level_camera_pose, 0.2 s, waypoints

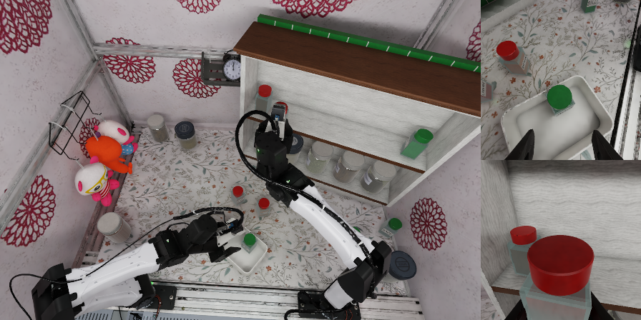R 117 553 517, 23 6 97, 97 -1 -23, 47. L -9 829 251, 71 66 25, 33 0 -94, 57. Camera 982, 1 82 57, 100 -1 0
R529638379523506597597499477047 L498707313571566525533500406057

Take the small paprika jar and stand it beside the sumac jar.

R530640380526507596597499474028 L497710314570567527536500407058
